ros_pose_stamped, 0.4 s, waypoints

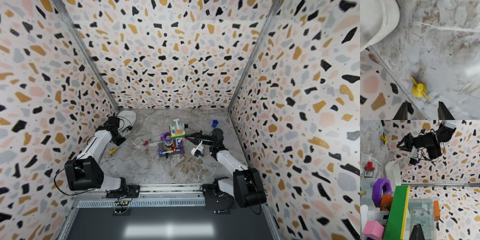R 253 -103 256, 20 98 -2, 4 1 100, 0. L 299 377 141, 27 24 -93, -57 -74 -36, 35. Camera -138 -48 898, 64 -2 -77, -1 -100 1
right_pose: {position: {x: 0.2525, y: -0.1032, z: 0.2561}, orientation: {x: 0.082, y: 0.708, z: 0.699, w: 0.058}}
right_gripper: {position: 0.0000}
left_pose: {position: {x: 0.2988, y: 0.3766, z: 0.1414}, orientation: {x: -0.928, y: 0.325, z: -0.088, w: 0.162}}
left_gripper: {position: 0.0355}

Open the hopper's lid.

right_pose: {position: {x: 0.2584, y: -0.1042, z: 0.2629}, orientation: {x: 0.082, y: 0.704, z: 0.702, w: 0.069}}
left_pose: {position: {x: 0.2732, y: 0.4173, z: 0.1082}, orientation: {x: -0.912, y: 0.374, z: 0.004, w: 0.168}}
left_gripper: {position: 0.0339}
